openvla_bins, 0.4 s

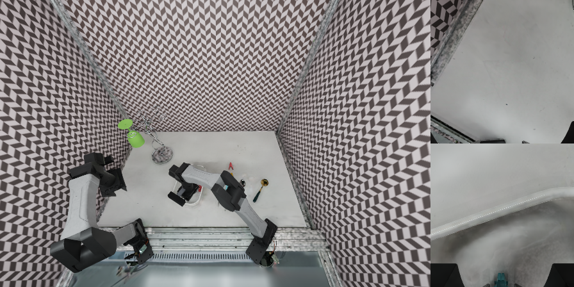R -129 276 892, -4 73 68, -86 -37 34, 27. L -463 238 732, -13 42 90, 86 -40 31, 48. Camera 881, -2 -64 -77

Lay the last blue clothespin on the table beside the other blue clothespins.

129 128 129 128 128 128 97 128 128 128 128 128 128 166
